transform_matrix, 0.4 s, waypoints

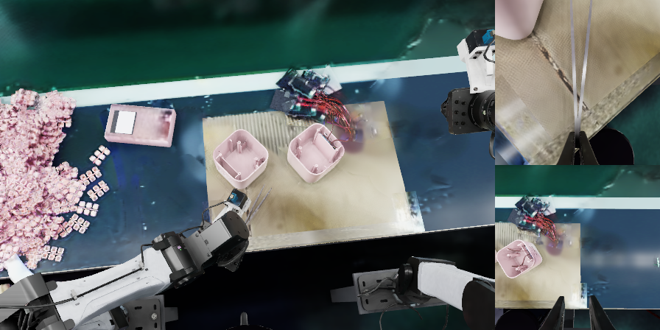R 279 -351 305, 47 1 -88, 1 -100 -1, 26. L 141 37 38, 26 -42 -87, -57 -79 21, 6. Camera 1 29 958, 31 -3 -95, -11 -99 0
right matrix: 0.884 0.008 0.468 0.279 0.002 -1.000 0.014 -0.351 0.468 -0.011 -0.884 0.305; gripper: 0.026
left matrix: 0.780 -0.569 0.260 0.141 -0.439 -0.795 -0.419 0.037 0.445 0.213 -0.870 0.038; gripper: 0.006

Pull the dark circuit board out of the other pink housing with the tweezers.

right matrix: 0.895 0.014 0.447 0.279 -0.051 -0.990 0.132 -0.338 0.444 -0.141 -0.885 0.298; gripper: 0.035
left matrix: 0.843 -0.366 0.393 0.167 -0.032 -0.765 -0.644 -0.005 0.537 0.530 -0.657 0.088; gripper: 0.002
